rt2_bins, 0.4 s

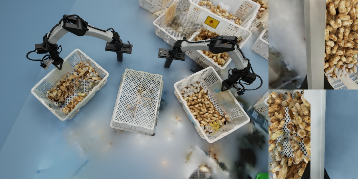R 231 -641 151, 46 7 -89, -48 -81 -32, 12. L 225 625 145, 38 -12 -92, 54 -78 32, 11. Camera 731 -8 1291, -34 -3 -94, -14 99 2

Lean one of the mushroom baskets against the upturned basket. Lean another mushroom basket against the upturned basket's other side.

0 128 136 128 126 139 124 255 130 121 131 127 134 133 255
